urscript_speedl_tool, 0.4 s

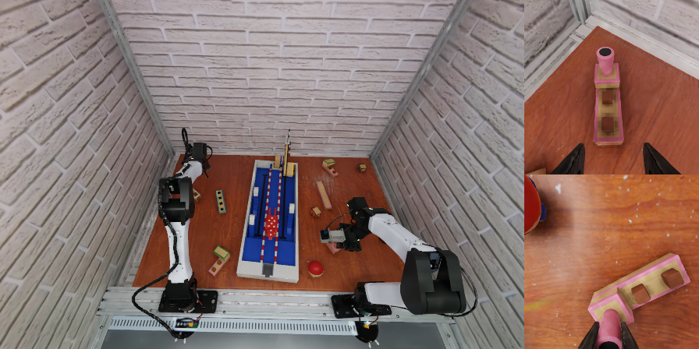R 313 836 314, -24 97 0, 1 1 100, 17. L -333 826 718, -39 72 58, 83 0 56, 51. Camera 890, 1 78 63, 100 -1 0

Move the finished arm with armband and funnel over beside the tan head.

speedl(in_tool([0.000, 0.000, 0.000, 0.00, 0.00, 0.00]), a=5) # right
rq_move(255) # right
speedl(in_tool([0.000, -0.001, 0.001, -0.01, -0.01, 0.00]), a=5) # left
rq_move(111) # left
